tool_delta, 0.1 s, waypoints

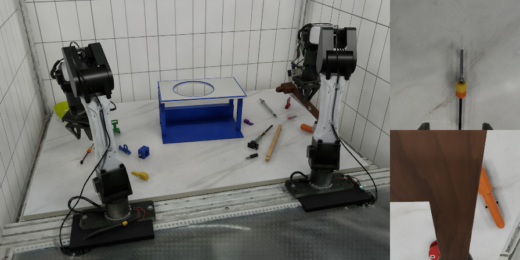R 407 538 1186, 0 100 0, 94 0 35, 12. L -378 606 1041, -1 99 16, 98 4 -19, 39. Camera 685, 0 49 87, 100 0 0

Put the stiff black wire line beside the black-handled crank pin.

R500500500500501499488 L499502512495499501501
